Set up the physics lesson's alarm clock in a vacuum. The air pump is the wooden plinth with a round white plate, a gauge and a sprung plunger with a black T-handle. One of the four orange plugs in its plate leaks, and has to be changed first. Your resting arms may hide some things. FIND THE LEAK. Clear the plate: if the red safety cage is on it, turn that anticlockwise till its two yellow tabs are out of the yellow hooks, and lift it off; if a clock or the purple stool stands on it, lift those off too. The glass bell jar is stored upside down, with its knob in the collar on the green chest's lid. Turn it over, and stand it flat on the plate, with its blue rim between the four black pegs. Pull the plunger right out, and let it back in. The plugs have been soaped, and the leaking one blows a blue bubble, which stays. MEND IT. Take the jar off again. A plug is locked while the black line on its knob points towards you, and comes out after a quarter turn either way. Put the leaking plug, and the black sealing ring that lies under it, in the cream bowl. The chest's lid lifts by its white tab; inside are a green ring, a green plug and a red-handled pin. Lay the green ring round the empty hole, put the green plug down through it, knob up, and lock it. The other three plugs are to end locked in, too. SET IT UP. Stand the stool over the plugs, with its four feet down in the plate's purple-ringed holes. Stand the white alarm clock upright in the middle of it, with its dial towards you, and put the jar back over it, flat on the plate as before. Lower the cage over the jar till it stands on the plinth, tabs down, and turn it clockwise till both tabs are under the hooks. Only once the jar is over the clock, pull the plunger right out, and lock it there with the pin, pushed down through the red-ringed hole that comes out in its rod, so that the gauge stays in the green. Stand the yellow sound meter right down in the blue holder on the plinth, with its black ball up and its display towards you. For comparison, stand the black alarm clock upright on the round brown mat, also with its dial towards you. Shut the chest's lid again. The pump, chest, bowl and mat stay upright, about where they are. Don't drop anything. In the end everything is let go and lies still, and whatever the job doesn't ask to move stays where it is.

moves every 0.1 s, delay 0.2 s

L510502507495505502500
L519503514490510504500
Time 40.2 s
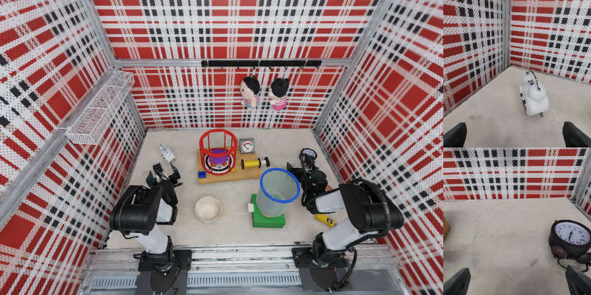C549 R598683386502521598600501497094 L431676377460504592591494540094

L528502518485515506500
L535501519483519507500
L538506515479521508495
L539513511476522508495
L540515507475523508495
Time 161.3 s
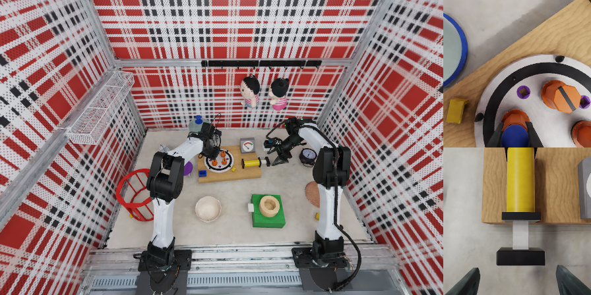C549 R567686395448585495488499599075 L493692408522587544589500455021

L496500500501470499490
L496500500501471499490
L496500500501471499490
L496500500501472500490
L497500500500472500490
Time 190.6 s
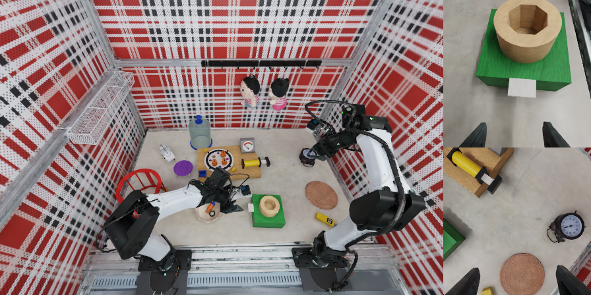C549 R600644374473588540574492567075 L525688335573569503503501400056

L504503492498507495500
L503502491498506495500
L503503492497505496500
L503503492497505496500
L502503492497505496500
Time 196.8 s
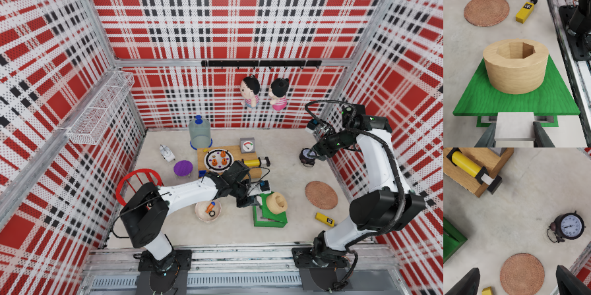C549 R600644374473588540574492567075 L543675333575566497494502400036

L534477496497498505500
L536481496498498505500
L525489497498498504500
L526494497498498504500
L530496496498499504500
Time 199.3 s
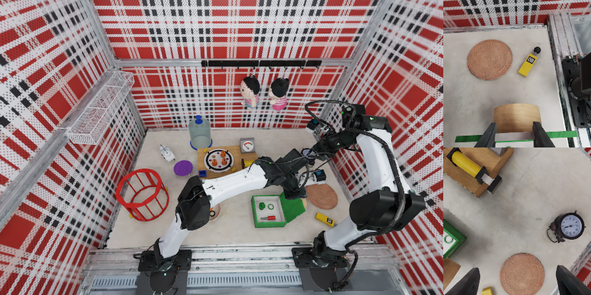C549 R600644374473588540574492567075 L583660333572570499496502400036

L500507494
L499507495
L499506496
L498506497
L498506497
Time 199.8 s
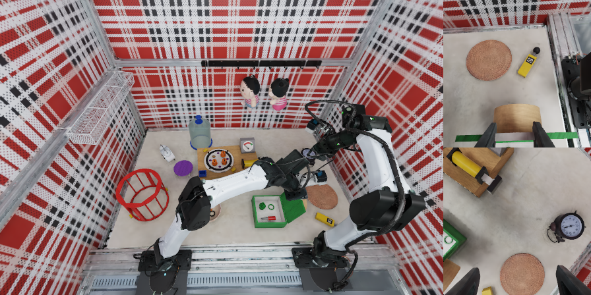C549 R600644374473588540574492567075 L584660332572570499496502400036

L497506498
L497506498
L497506498
L498506498
L498506498
L498505498
L498505498
L498505498
L498505498
L499504499
L499504499
L499504499
L499504499
L499504499
L499504499
L499504499
L499503499
L499504499
L498503499
L498503499500500501524
L498503499500500501524
L502495503501499498514
L502490508503498497500
L502490509503498497500
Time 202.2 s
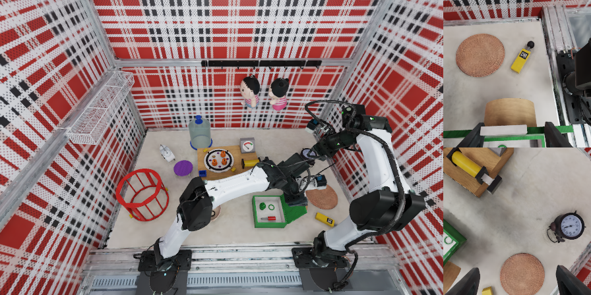C549 R600644374473588540574492567075 L583663329569572495494499400059

L502490508503498497500
L497483509502497498500
L493475510502497498500
L482466510503497500500
L473459510504498500500
L466469513505498502490
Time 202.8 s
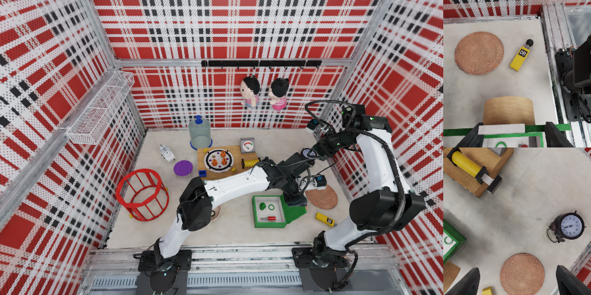C549 R600644374473588540574492567075 L581663329567574494494498400060

L463475515507498501490
L465478514508498500494
L467487511508499500493
L472493511508500500493
L475496511508500500500
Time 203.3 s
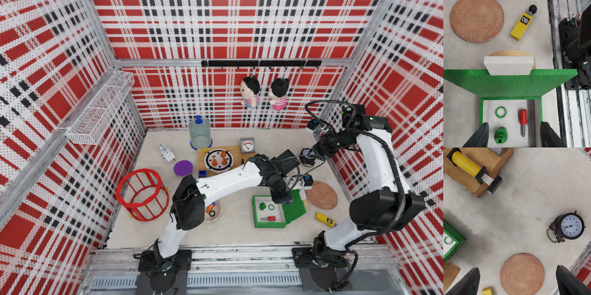C549 R600644374473588540574492567075 L565667331553584494497495400048

L477497512508500499500
L477497511508500498500
L479495511509500496500
L485494512509501494500
L493492514509501492500
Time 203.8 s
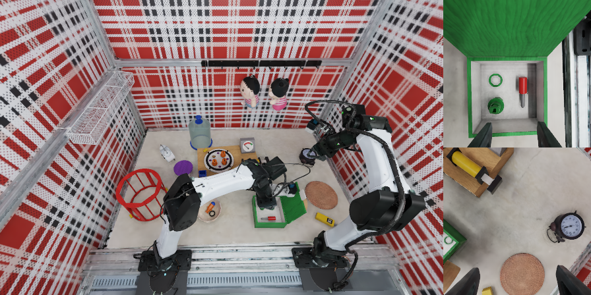C549 R600644374473588540574492567075 L552679330540591492497493400045

L498490515509501491500
L501488515509500491500
L505482514509500490500
L509479514509500489500
L510479514509500488500
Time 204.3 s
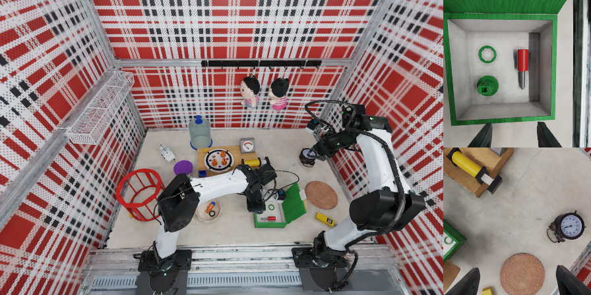C549 R600644374473588540574492567075 L543688329533594491496492400045

L510480514509500488500
L510481514509499489500
L511480515509499489500
L512479515509499488500
L512479515508500489500
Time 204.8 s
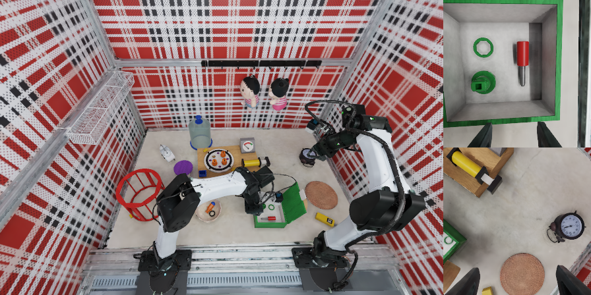C549 R600644374473588540574492567075 L542692329532594492495493400045

L512477515508500489500
L513474515508499488500
L513474514508499488500
L513474513508499489500
L513473514508499489500
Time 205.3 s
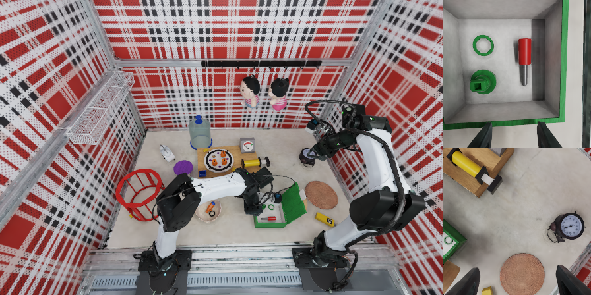C549 R600644374473588540574492567075 L541693329533594492495493400045

L514472514508499489500
L513475512507499490500
L510482509505500492500
L507491506503500496500
L504497504
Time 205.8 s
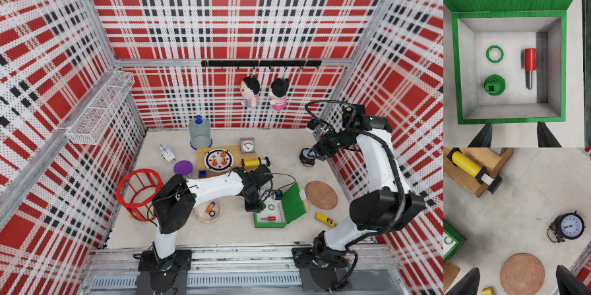C549 R600644374473588540574492567075 L543688331539592497496499400045

L502499502
L502500501
hold
hold
L500502500
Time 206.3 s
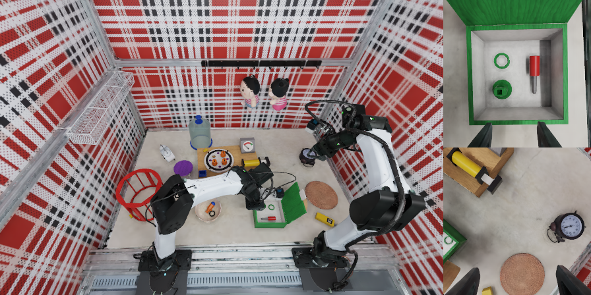C549 R600644374473588540574492567075 L545686333542591499496501400045

L500502500
L500503499
L499504499
L499504499
L499504499
R487502503 L491496494
R473505506499499500500 L483489489
R461508507498500500491 L474483484
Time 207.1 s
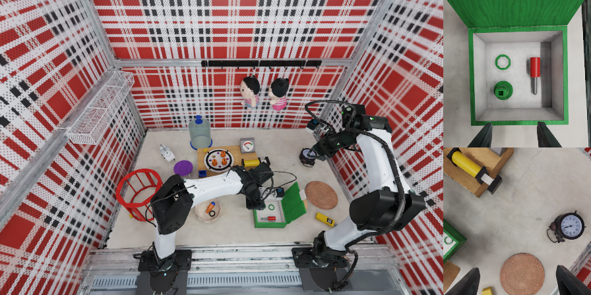C549 R599644374473588540574493567075 L545686333542591499496501400045

R459508508498501500491 L467476479
R462510509498504499495 L465473477
R465512506498505499489 L464476477
R465515503498506498489 L462482476
R465516500498506498494 L461486476498500502500
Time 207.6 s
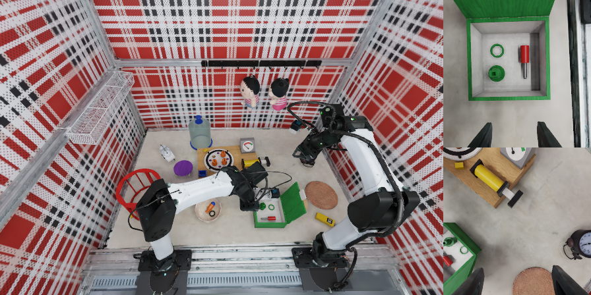C549 R582646375469588536570496571065 L537678328543590500496502400045

R478509502500506498500 L470492481498501502500
R482509497501506499490 L472493482
R482510490502506499490 L471495480498501502500
R476514483501506498494 L466494477498500502500
R481504488503504499500 L473494481
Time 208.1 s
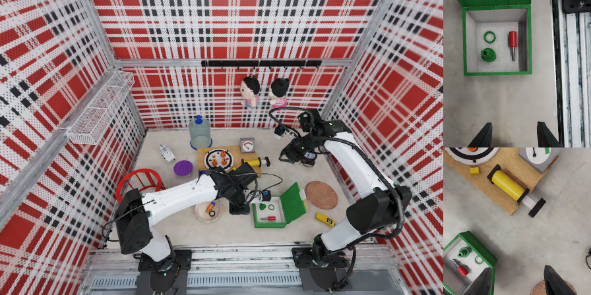C549 R569653372470590530571500571050 L527672323543590500496502400045

R486503488505505500491 L477495484
R489508484505506500492 L478500486
R487514476504505499500 L476502484498500503500
R488507485504504500500 L480501486498500502500
R491508488505505500493 L487500490
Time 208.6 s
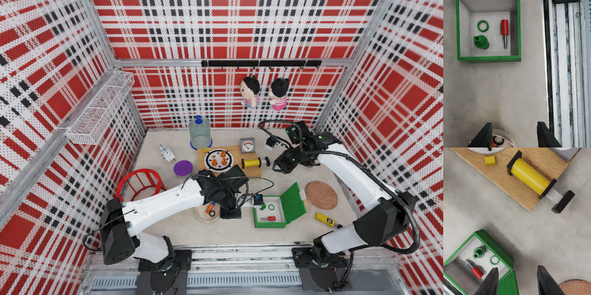C549 R561660362471592528571501571039 L519669318543590500495502400045

R493512485505505500493 L491503493
R492518475504504500500 L493505494
R494510484505504500500 L493505494
R496510488506505501500 L493504494
R496515488506505501500 L494502495
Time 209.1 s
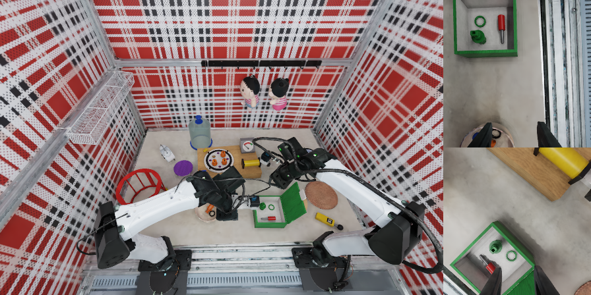C549 R556668350471592526570502571033 L517668316543590500495502400045

R496523480505504501500 L497499497
R497514488505504501500 L499499498
R497513493506505502500
R496514497506505502500
R497519493505504501500
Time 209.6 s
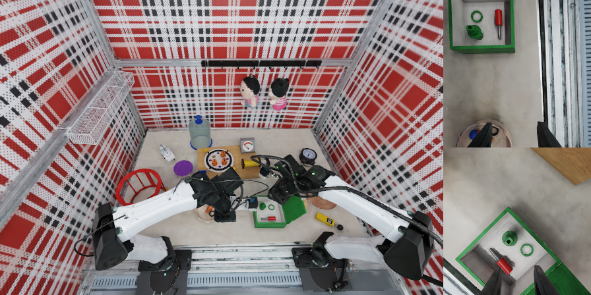C549 R555676340471592526571502571033 L515669315542591499496501400045

R497515495505504501500
R497508501506504502500
R496505505506504502500
R496505508506504502500
R496506507506503501500
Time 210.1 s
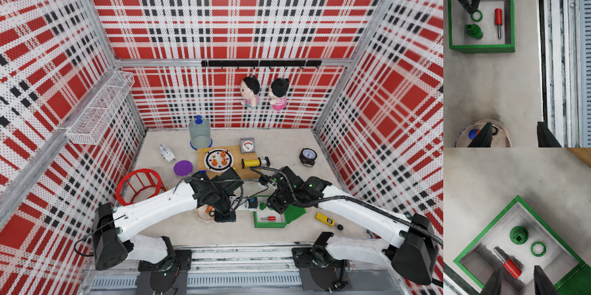C549 R554685334471592526571503570033 L515669315542591499496501400045

R497506507505503501500
R497505507505503501500
R497505508505503501500
R497506507505502500500
R498505507504502500500
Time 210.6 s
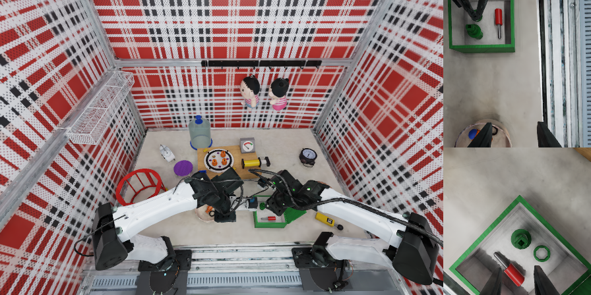C549 R553688334470592527572503569033 L515669315542591499496501400045

R498502507504502500500
R499501507504502500500
R499500506504502500500
R500500506504502499500
R500500506503502499500
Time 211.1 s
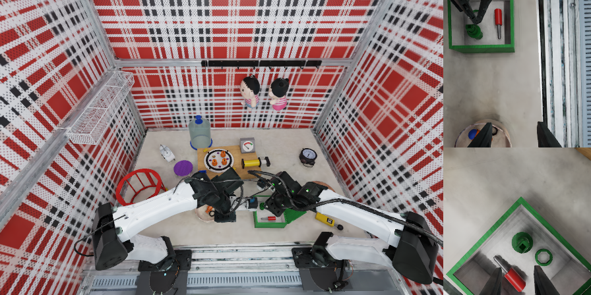C549 R552689334470591528572503569033 L515669315542591499496501400045

R500500505503502499500
R501500504
R500500502
hold
hold
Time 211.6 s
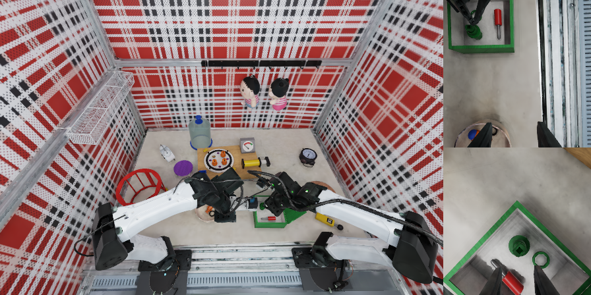C549 R552689336471590531573500568033 L515669315542591499496501400045

hold
hold
R499508501499503500500
R498515502499505500500
R498515503499505500500
R497512505500504501500
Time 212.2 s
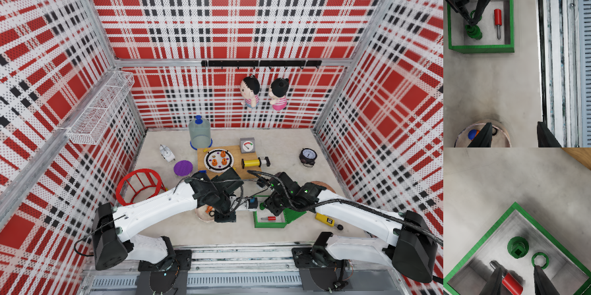C549 R552690336472591531574500567033 L515669315542591499496501400045

R494507507502502502500
R494506507
R496506506
R496506506
R497506505
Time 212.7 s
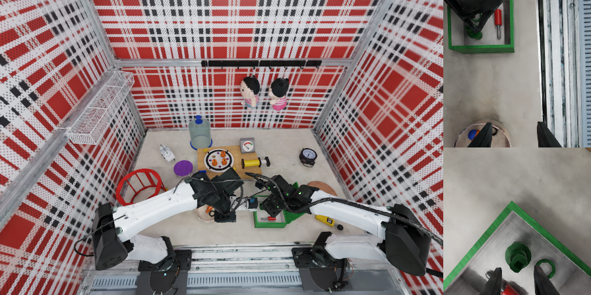C549 R551696337473591531576500565033 L515669315542591499496501400045

R497506505
R498505505
R498504505
R499502504
R499501503
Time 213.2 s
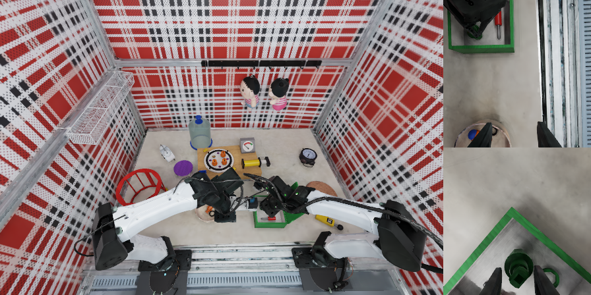C549 R550699338473591532576500565033 L515669315542591499496501400045

R500500502
hold
hold
hold
R501500501500501500474
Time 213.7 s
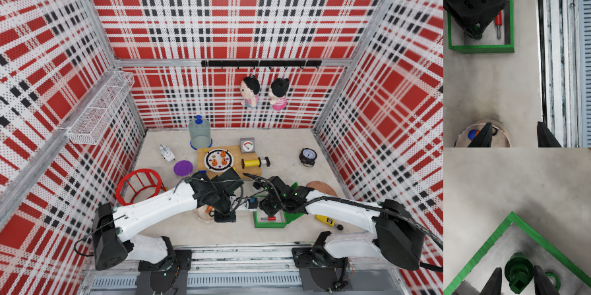C549 R550699338472591532576500565033 L515669315542591499496501400045

R501500500500501500475
R500500500500500500488
R501500500500501500490
R500500500500501500490
R500500500500500500490
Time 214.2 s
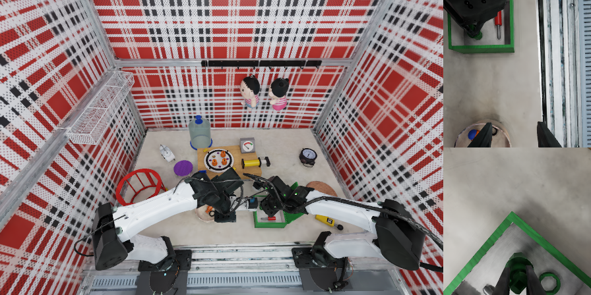C549 R550699338472590532576500565017 L515669315542591499496501400045

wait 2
R500492500
R500485500
R500472500
R499460500
R497464502
R499476500
R502490498
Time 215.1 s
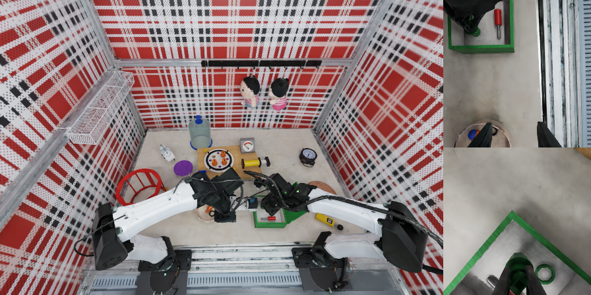C549 R550693338473591532577500564017 L515669315542591499496501400045

R502493498
R499492500
R498491502
R497490502
R497491503
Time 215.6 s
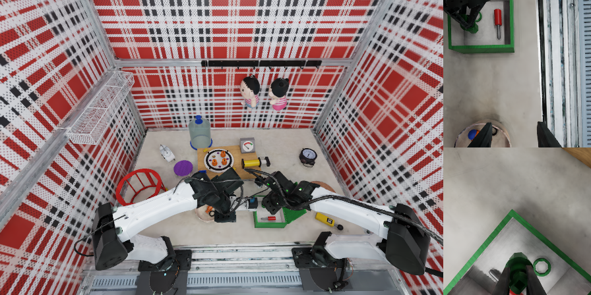C549 R551691338474591531577500564017 L515669315542591499496501400045

R498494502
hold
hold
hold
R502487506500502500490
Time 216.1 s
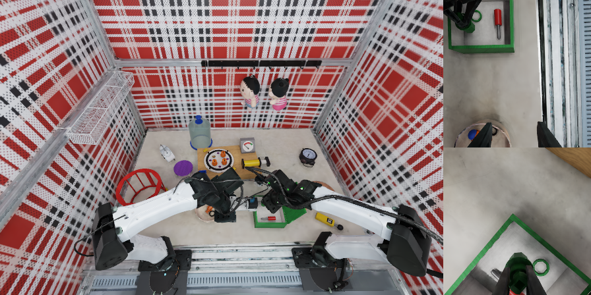C549 R550689338473591533577500564018 L515669315542591499496501400045

R505473511501504501490
R508465519502506502490
R512466523501507502490
R516470522500507501490
R511482514499504500490
R512486514499504500490 L507504505500497500500
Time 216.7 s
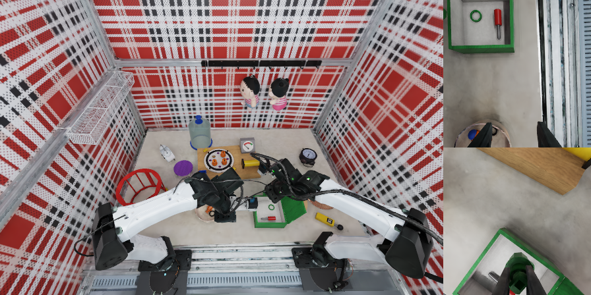C549 R552676346473588539582500557018 L515669315542591499496501400045

R515488517498505499490 L514507510501493501500
R518483523499507500490 L520510515501490501500
R513486519500505500490 L518506515502491500500
R515487516500505501490 L522504519504488498500
R520488516500506501490 L528503523505485497500
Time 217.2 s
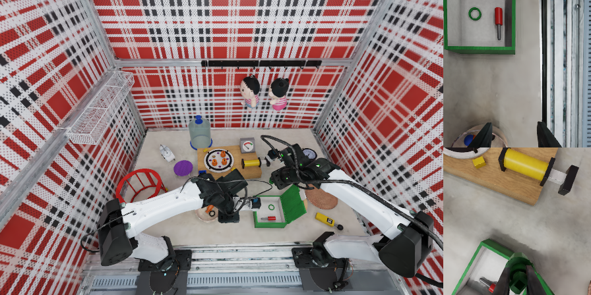C549 R559666355476586545589500546018 L518673316540592499500499400045

R526484521501508501490 L534506526506482497500
R519488516501506501490 L528504524505485498500
R521490510501506501490 L527504523506484497500
R526492506501507501490 L528503523506482495500
R534487506502509502490 L533505524506481495500
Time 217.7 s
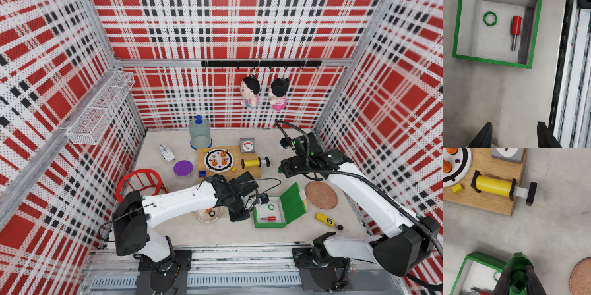C549 R569658363481584551594501533018 L527678321539592506515500401045

R526486505503507501490 L527503521505484496500
R525485498504506501490 L527502521506483495500
R527488491504506501490 L527503521506482494500
R536490486504508501490 L530505521506481493500
R528495488502506501490 L525503519505484494500
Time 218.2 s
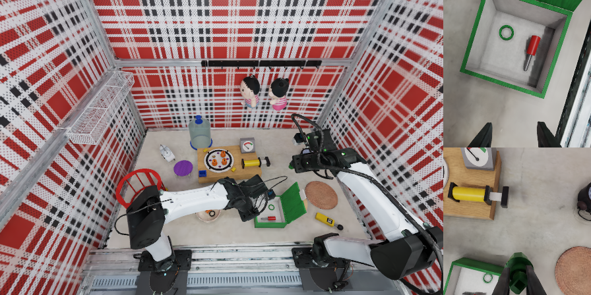C549 R580654365487582556598501520018 L535683325539591514530502405045

R525502484501505500490 L525503519506483494500
R525508481499505500490 L528503519506482492500
R530508476499506500490 L532505519506480492500
R528505477500506500490 L533510519506479491500
R519505480500503500490 L532510520506480491500
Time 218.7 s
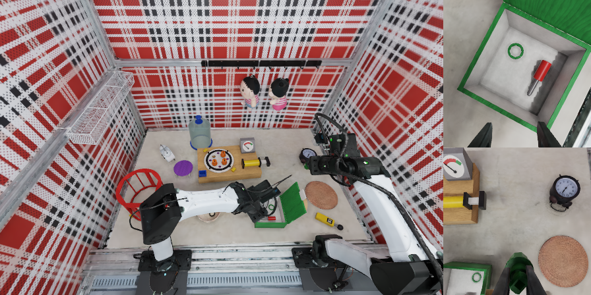C549 R595648359495578563600502505018 L544688328540589523546502411045

R512508485499501500490 L529508519506481490500
R508510489498500500490 L525504519506483491500
R503511494 L521501518505487492500
R499511498498497501490 L518500517505490494500
R497511500498497501490 L515500516505492495500
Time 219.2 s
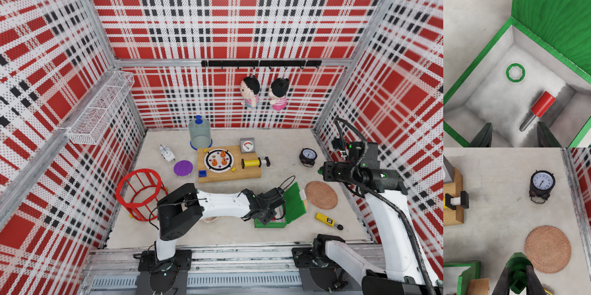C549 R604646352502576565600501496018 L553695331540586532561501421045

R497510501498497501490 L512501515505493496500
R497509501498497501490 L511502513505494497500
R497509501498497501490 L511502513505494497500
R498507501 L511502513504495497500
R498504502 L510500512504495498500
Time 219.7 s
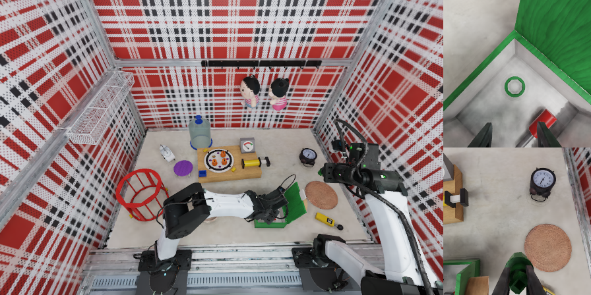C549 R604648351501576565600501497018 L556698333541584535566499425045

R499501502 L508497511504496498500
R500500502 L506496511504496498500
L504496510504496498500
L504496510504496499500
L503497509504497499500
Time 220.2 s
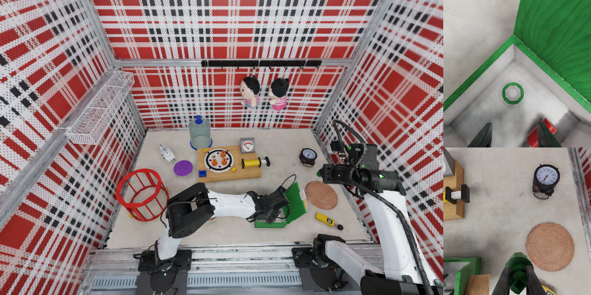C549 R603649351499577563600502498018 L558699334542584535567498426045

L503497508504497499500
L501499506503498500500
L501500504
hold
hold
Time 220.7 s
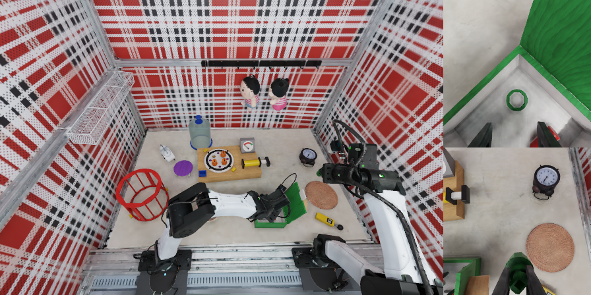C549 R603649351499577564600502499018 L559698336541582540569500428045

hold
hold
L504505503
L507509507
L510513509
L509514508
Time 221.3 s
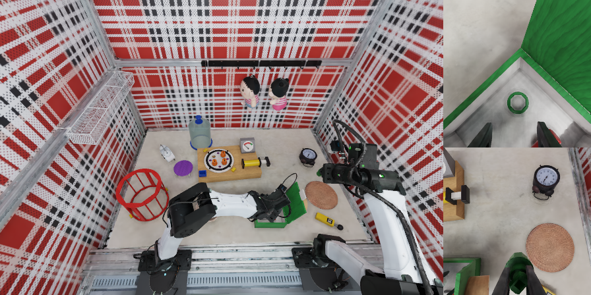C549 R603649351500577564600502498018 L559699336541582540569501428045

L506510507
L504507506
L502506505
L502504504
L501506504
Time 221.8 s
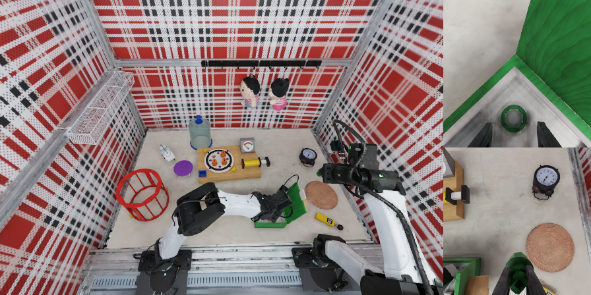C549 R603649351500577564600502498018 L562704338540582540570501428045

L500508504
L500507503
L499507503
L499506502
L499507502
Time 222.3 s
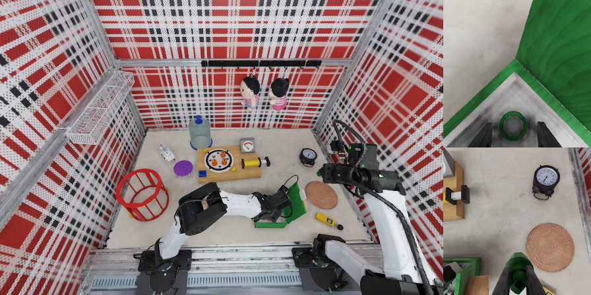C549 R603649351500577564600502498018 L563705339541582541570501429045

L498508502
L498507501
L497506501
L497505501
L497505501
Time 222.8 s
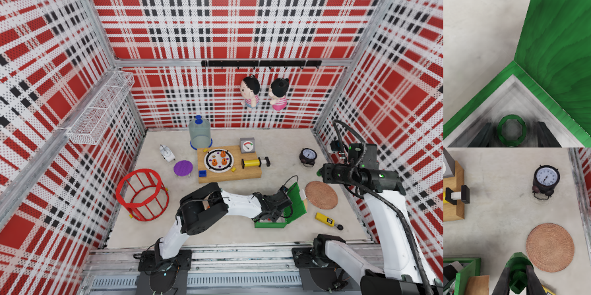C549 R603649351500577564600502498018 L564706339541581541570500429045

L497505501
L497505500
L497504499
L498503498
L498503498
L498503498
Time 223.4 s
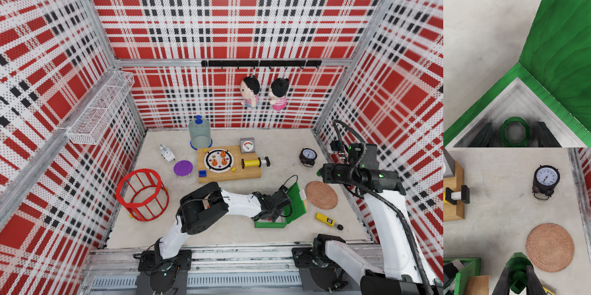C549 R603649351500577564600502498018 L564706340541581541569501428045

L498503499
L498502499
L497502499
L497502499
L497502499
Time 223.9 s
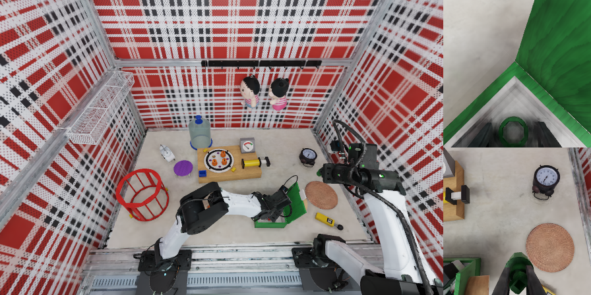C549 R603649351500577564600502498018 L564707340542581540569500428045

L497502499
L497502499
L497502499499499501470
L497502499499499501470
L497502499499499501485
L497502499500499501489
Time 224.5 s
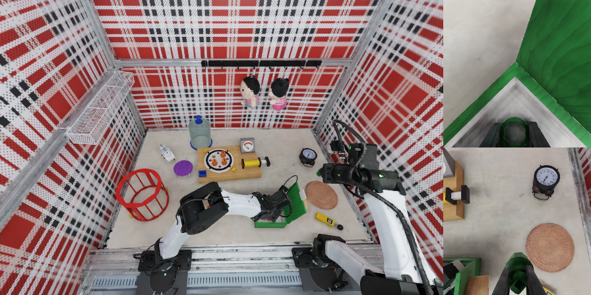C549 R603649351500577564600502498018 L564707340542581540569500428028

L497502499500499501489
L497502499499499501489
L497502499
L497502499
L497495499
L497489499
L498478499
